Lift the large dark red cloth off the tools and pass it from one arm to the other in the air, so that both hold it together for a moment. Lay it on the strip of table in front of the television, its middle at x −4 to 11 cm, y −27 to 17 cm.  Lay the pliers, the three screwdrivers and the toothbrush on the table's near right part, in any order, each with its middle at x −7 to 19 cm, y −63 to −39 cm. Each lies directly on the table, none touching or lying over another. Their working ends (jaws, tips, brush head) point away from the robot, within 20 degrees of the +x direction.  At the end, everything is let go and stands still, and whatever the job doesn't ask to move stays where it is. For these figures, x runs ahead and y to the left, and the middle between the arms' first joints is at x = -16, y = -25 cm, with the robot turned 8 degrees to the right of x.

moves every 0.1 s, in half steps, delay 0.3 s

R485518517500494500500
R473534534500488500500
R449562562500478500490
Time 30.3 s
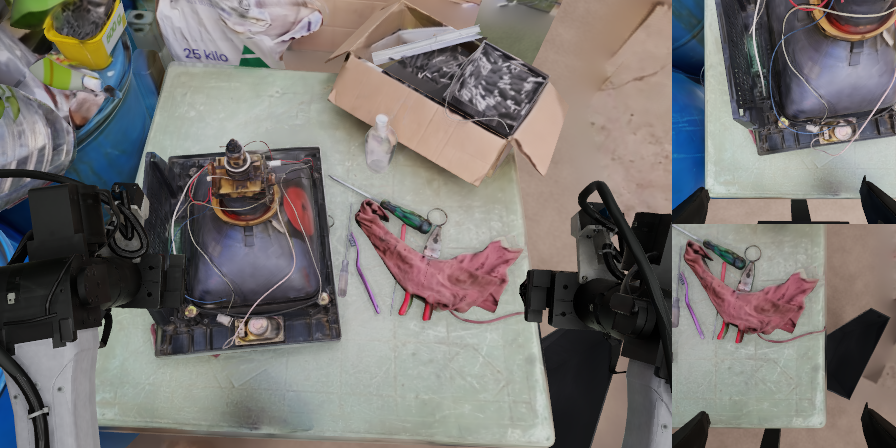C562 R578656309501588548600501497092 L439658313500590544600501499092

R435580577500470500490
R427598585496466499487
R425602586496466499492
R422600588496462499489
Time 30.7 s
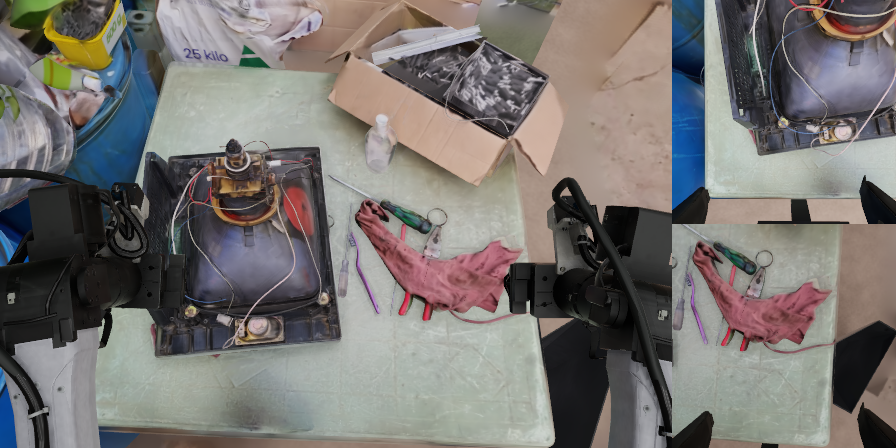C562 R572662316496587549600501506085 L439658313500590544600501499092

R421598585496460499492
R416598586498458500489
R415598586498456500492
R413600583498456501489
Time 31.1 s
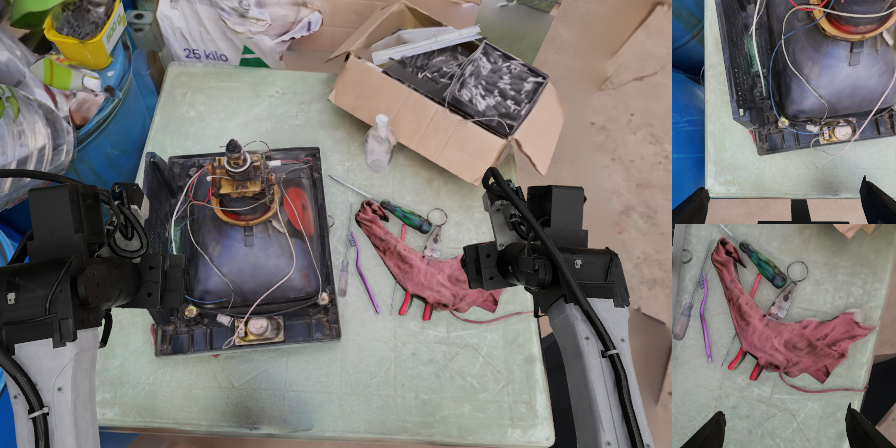C562 R559681334487588547597500525068 L439658313500590544600501499092

R412596587500454502493
R413582594503454503490
R411568601510454502493
R423546586512462503493
